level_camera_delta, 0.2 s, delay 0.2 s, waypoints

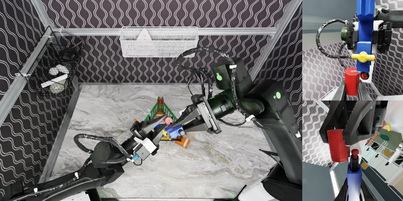R 64 395 232, -89 23 -40, 45 63 -64, 16. L 39 442 283, 75 -55 36, 65 55 -52, 19. Camera 891, -1 78 63, 100 1 0

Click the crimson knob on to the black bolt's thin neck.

R499500500500500500485 L502504498499500499488
